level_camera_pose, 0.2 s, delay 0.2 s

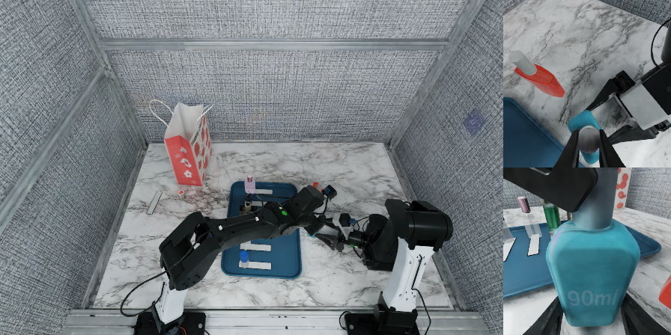R 230 850 413, -90 16 40, 40 0 91, 54. L 209 759 416, 61 67 43, 57 1 -82, 20. Camera 896, -1 78 63, 100 1 0
R558713353410516540540500591054 L552690354561567543557501418020

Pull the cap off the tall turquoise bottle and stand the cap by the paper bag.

R559720351412524541545514588013 L555682356567558546557500418000
